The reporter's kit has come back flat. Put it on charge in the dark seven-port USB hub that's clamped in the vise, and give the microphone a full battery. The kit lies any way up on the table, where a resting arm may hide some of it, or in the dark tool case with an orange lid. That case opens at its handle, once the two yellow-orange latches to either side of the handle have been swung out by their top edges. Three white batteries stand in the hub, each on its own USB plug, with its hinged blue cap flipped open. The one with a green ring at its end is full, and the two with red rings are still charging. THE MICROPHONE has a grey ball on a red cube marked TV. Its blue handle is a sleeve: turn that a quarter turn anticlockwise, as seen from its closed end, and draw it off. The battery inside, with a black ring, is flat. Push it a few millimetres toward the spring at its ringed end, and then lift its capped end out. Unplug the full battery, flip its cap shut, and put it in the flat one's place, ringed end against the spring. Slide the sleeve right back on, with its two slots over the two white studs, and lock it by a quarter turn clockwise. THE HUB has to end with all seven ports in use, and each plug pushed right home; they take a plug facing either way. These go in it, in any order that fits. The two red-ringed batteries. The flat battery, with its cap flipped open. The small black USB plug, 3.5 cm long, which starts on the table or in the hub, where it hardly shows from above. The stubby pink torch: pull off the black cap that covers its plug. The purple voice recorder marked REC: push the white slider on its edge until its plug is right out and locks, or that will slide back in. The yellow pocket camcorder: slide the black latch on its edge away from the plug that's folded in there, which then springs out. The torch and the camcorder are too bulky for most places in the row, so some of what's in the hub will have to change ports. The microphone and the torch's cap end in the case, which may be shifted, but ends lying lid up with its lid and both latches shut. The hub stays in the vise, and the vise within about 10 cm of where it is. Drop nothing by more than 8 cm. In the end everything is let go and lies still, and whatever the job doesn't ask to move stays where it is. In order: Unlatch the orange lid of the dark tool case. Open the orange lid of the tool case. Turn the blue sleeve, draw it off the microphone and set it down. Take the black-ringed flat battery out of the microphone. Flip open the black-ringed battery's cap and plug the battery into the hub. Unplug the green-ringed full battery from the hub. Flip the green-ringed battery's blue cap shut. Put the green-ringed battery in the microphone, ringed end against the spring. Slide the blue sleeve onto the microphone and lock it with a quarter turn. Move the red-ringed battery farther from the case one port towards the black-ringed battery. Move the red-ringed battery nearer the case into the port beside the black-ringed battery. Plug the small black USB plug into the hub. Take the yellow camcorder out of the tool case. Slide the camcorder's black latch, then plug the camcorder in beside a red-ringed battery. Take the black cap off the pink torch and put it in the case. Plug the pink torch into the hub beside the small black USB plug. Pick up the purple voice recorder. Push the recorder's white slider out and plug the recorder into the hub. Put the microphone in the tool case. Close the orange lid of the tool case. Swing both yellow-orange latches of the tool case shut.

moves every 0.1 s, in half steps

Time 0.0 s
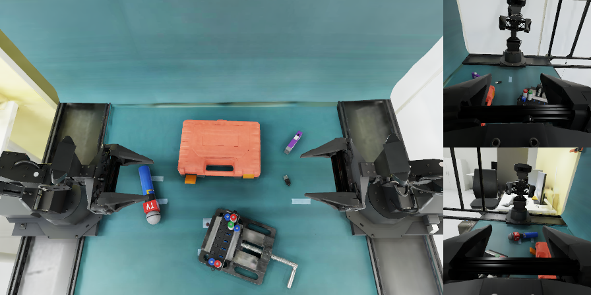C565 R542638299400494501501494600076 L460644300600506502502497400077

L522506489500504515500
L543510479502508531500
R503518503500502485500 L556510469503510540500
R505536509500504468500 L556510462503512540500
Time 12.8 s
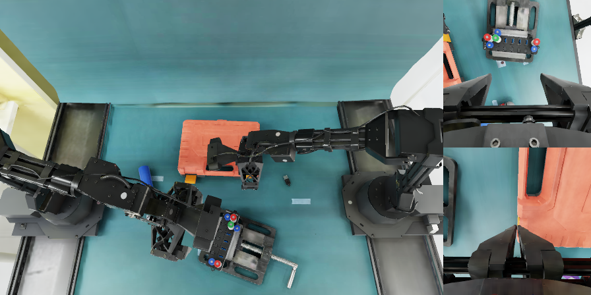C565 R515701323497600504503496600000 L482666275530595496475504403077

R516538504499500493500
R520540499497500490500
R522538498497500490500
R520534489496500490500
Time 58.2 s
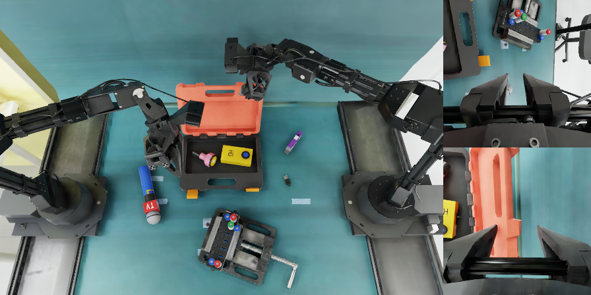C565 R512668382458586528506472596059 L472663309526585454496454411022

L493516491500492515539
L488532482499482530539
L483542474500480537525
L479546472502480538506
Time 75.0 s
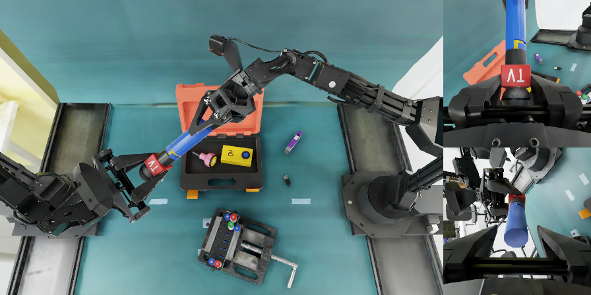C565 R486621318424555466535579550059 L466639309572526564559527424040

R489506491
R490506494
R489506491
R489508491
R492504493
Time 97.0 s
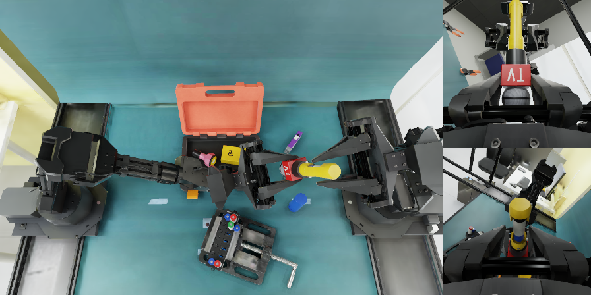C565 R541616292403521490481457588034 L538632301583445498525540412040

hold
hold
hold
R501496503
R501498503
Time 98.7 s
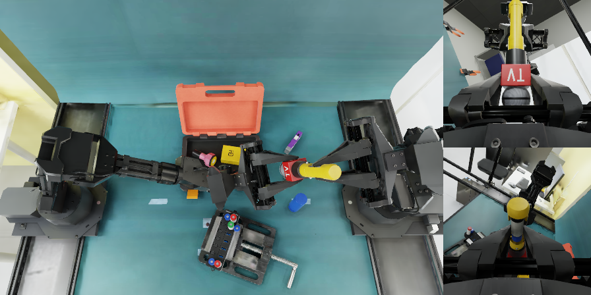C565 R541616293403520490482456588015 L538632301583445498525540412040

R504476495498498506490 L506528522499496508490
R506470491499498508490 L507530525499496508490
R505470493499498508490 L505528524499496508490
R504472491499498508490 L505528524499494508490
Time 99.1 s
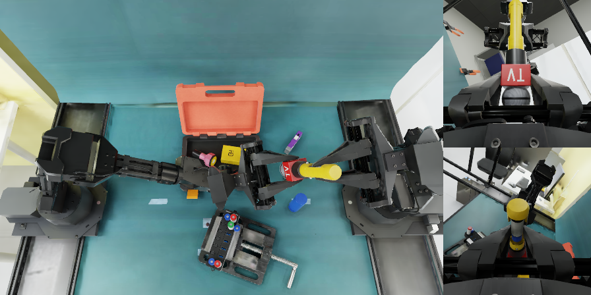C565 R541616293403520490482457588015 L539632301584445498524540412040

R509470495501504496490 L505526524498494506490
R512474496505508483490 L505528524497496507490
R515480495509512471490 L505526519500496506490
R516482498511514468490 L503522519500496506490
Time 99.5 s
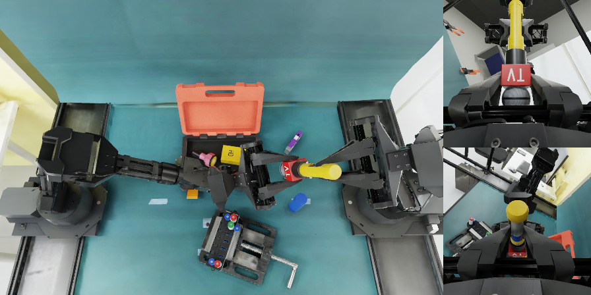C565 R542616293406535498482458589015 L539632301584445498524540412040

R516486502513514467490 L503512510499498502490
R515488506513516467490 L500504506500500500490
R519492506508512475490 L499498502
R525492508506508485490 L499494497501500498490
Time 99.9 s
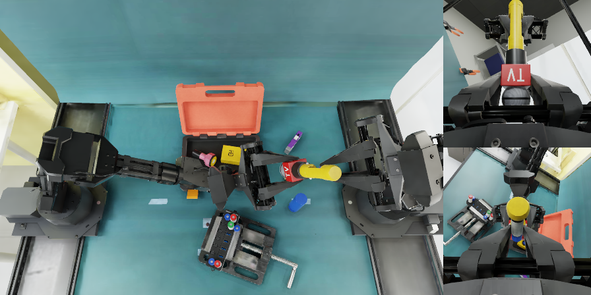C565 R545617294416554508481456588015 L539633301584445498524540412040

R529490509502504494490 L498494499
R529488508 L498494499
R526486506 L498494499
R521488506 L498494499
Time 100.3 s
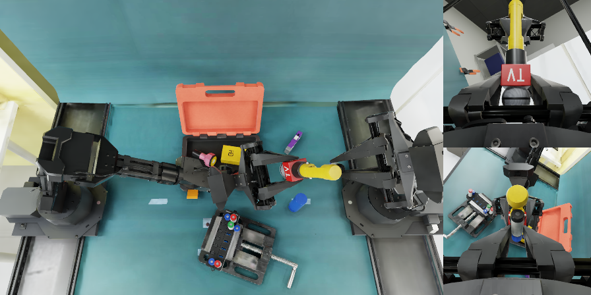C565 R549616295417555509481457588015 L539633301584445498524540412040

R519494506 L498494499
R517498505 L499494497
R516502502 L497494497
R516504502 L498494499
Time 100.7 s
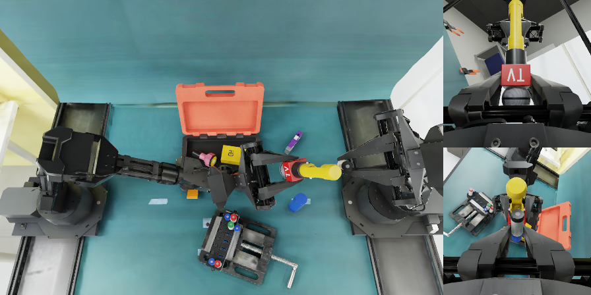C565 R553616296417554509482457588015 L539633301584445498524540412040

R512502503 L499496497
R507500503 L498494499
L498494499
L499494497
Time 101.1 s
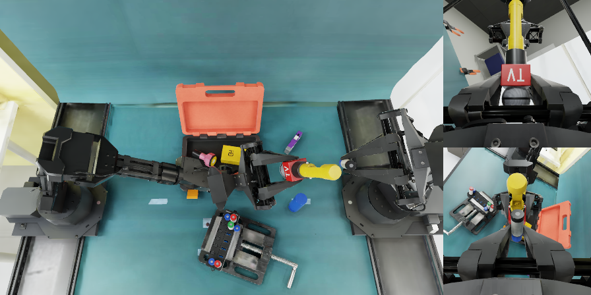C565 R554616296417554509482457588015 L539632301584445498524540412040

L498494499
hold
L498494499
hold
hold
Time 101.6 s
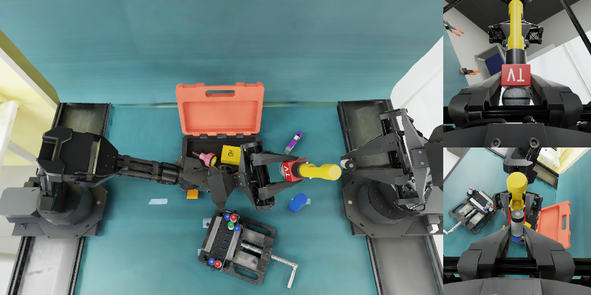C565 R554616296417554510482456588015 L539632301584445498525540412040

hold
hold
hold
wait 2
L481494477496510511490
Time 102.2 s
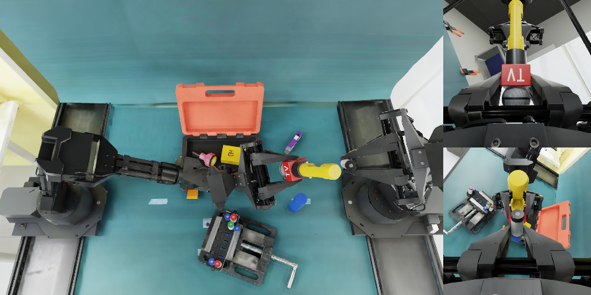C565 R554616296417554510482456588015 L538632301584445498524540412040

L462486455490520520490
L468492457491520518490
L469502444492522520490
L467514437491524527490
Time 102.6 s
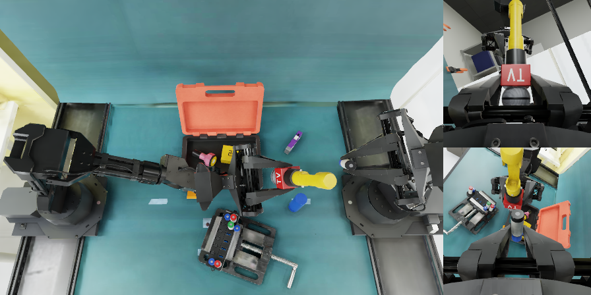C565 R554616296417554510482456588015 L532628294588453491510537408040

L468514440493520523490
L466514435493520523490
L466522430492522525490
L467522433492522525490
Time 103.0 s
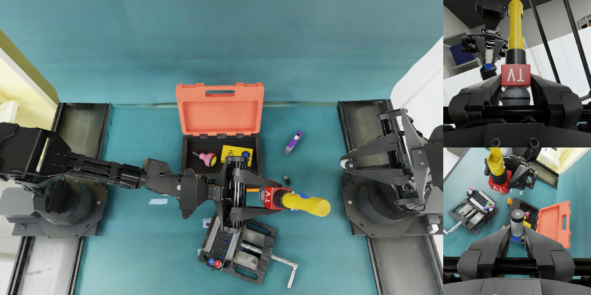C565 R554616296417554510482456588015 L526627282591463482494533406040

L466524430494522526490
L463526427494522526490
L463530427494522526490
L460530423494522526490
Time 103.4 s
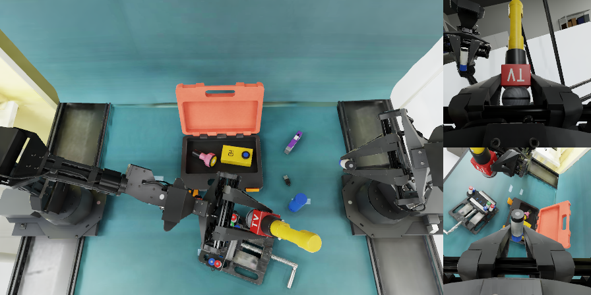C565 R554616296417554510482456588015 L519627270592473471479527406040

L459534425496522526490
L457536424495522528490
L455536426496520526490
L454540427498520527490
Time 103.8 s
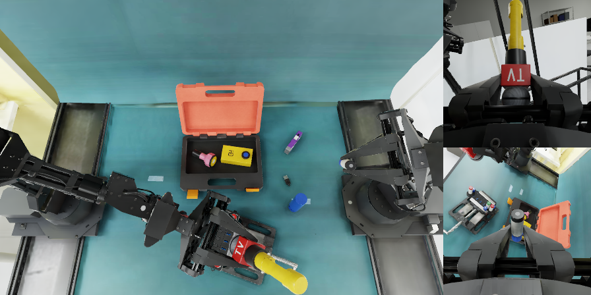C565 R554616296417554510482456588015 L511628258590483461464520409040

L453540425497520529490
L471536449498514521490
L468540451500512522490
L462542446501514524490
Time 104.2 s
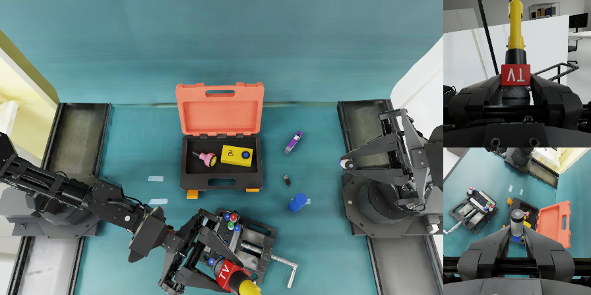C565 R554616296417554510482456588015 L504630248588492453454514412040

L453544436500516528490
L465540449501512520490
L465542453502512522490
L457546450503512525490
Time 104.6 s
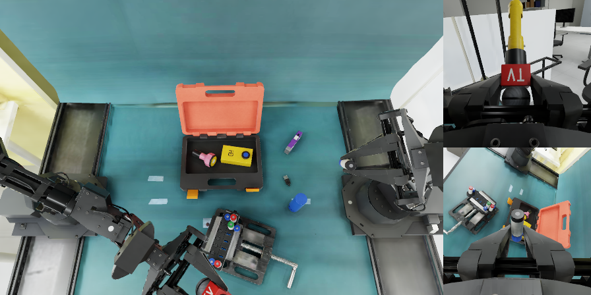C565 R554616296417554510482456588015 L497632239584501446446508416040

L449550440504514527490
L463544453504512521490
L460546456504510521490
L455550456505510526490
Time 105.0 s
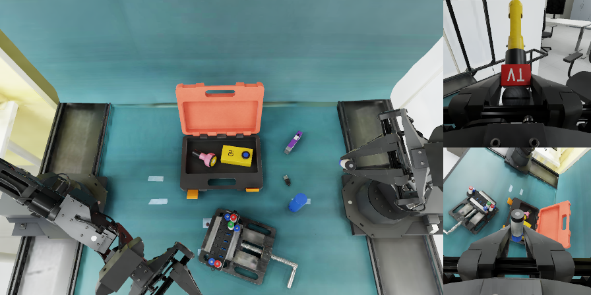C565 R554616296417554510482456588015 L489635232580510441440502420040

L441554444503512529490
L457546457504510521490
L457548461506508522490
L452554463509506525490
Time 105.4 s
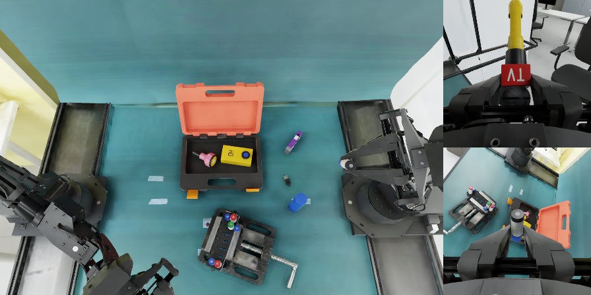C565 R554616296417554510482456588015 L480638224575519437437495423040

L437560453510508530490
L455550462509508521490
L455552467509506521490
L449562471511502526490
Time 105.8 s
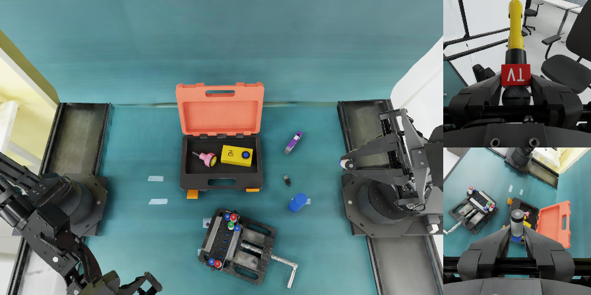C565 R554616296417554510482456588015 L471642219570529435435489425040

L433564462513504531490
L452556470510504523490
L454562479513500522490
L450572484515494528490
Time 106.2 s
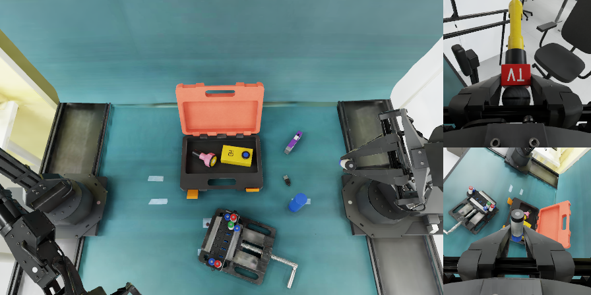C565 R554616296417554510482456588015 L461648214565540435437482425040

L437580481518494529490
L436586487523492524490
L444594499524486525490
L461586506524486521490
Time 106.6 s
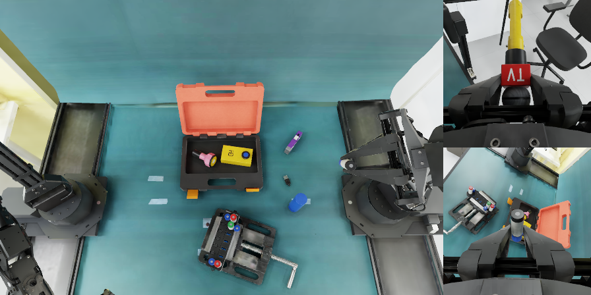C565 R554616296417554510482456588015 L451657212562554443445477419040

L476592516526482517490
L484606528527478518490
L490598526524480514490
L497596533525480512490
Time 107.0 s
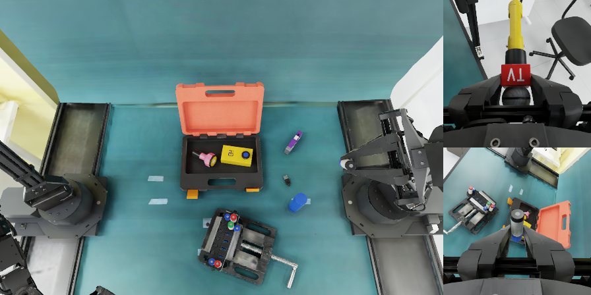C565 R554616296417554510482456588015 L448668216563564455458479412040

L504600543526478510490
L507600546526478510490
L509598553527478509490
L512596556527480509490
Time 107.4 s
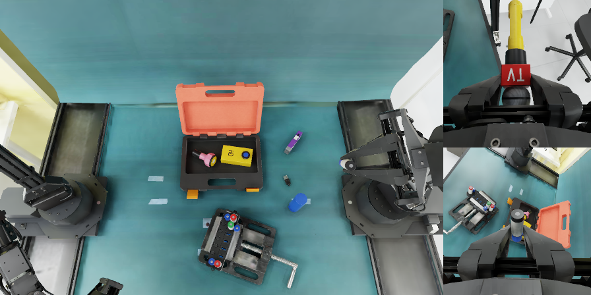C565 R554616296417554510482456588015 L449679223565570470472485405040

L513598564527478509490
L511576548521484506490
L512572555521484506490
L513578564523484507490
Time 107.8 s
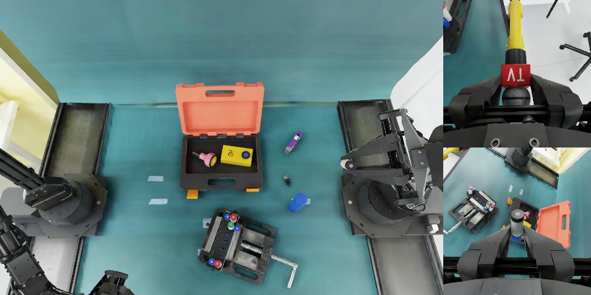C565 R554616296417554510482456588015 L451688230564574481482490402040

L517590576527480509490
L511570558521486506490
L507568552519488506490
L503570546517490505490
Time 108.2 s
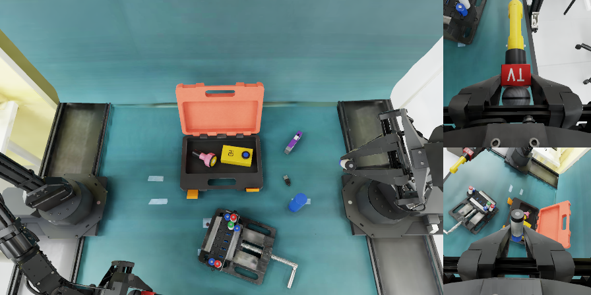C565 R554616296417554510482456588015 L453696238564576491491496401040

L502574548519490507490
L502564542517492507490
L500558532516496504490
L498556525514498503490
